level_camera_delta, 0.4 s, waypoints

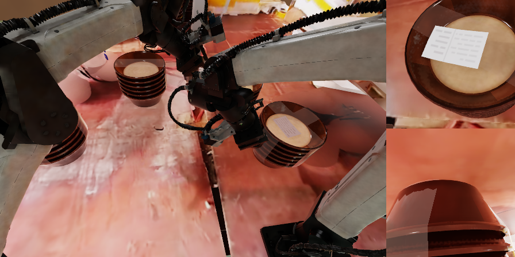R 189 370 286, 59 79 16, -15 -9 98, 63. L 55 280 470, 74 63 24, 12 24 -96, 58. Camera 465, 5 78 63, 100 -7 0

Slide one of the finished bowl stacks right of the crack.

R549495494494498485501 L500500500500500500499
